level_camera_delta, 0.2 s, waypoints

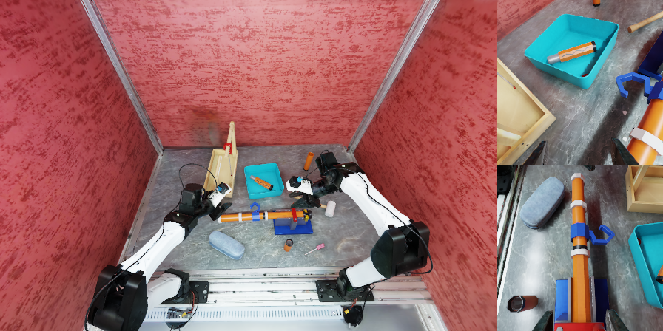R 170 682 391, -72 70 -2, -3 0 100, 42. L -100 736 422, 60 54 59, 63 14 -77, 49. Camera 888, 0 77 64, 100 0 0

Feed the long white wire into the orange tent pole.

R500500500500500500501 L493468531518471485501
